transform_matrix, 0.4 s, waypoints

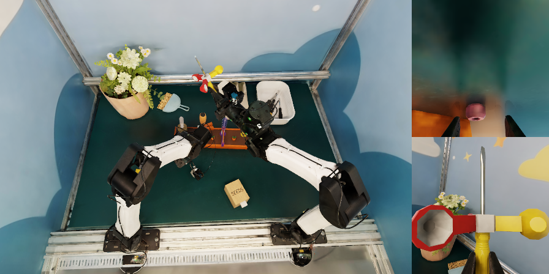R 412 0 371, 77 62 16, 59 -78 21, 15. L 330 131 28, 30 27 -91, -60 80 4, 42. Camera -88 44 935, 49 -2 -87, -3 -100 1
right matrix: -0.254 0.590 0.766 0.412 0.069 -0.779 0.623 0.000 0.965 0.211 0.157 0.371; gripper: 0.015
left matrix: -0.737 -0.603 0.304 0.330 -0.541 0.797 0.271 0.131 -0.405 0.035 -0.914 0.028; gripper: 0.042

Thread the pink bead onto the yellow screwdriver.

right matrix: -0.259 0.590 0.765 0.412 0.064 -0.779 0.623 0.000 0.964 0.211 0.164 0.371; gripper: 0.000
left matrix: -0.732 -0.601 0.321 0.339 -0.547 0.799 0.250 0.131 -0.406 0.007 -0.914 0.017; gripper: 0.044
